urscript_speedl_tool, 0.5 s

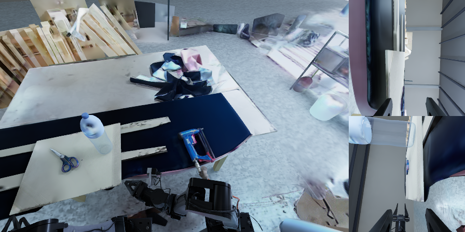R -206 749 212, -89 7 46, 9 100 2, 45. L -627 743 73, -54 3 84, -2 -100 2, 45. Camera 886, 0 77 64, 100 0 0

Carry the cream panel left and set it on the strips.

speedl(in_tool([0.000, 0.000, 0.000, 0.00, 0.00, 0.00]), a=5) # right
rq_move(129) # right
speedl(in_tool([0.000, 0.000, -0.001, 0.00, 0.01, 0.00]), a=5) # left
rq_move(129) # left
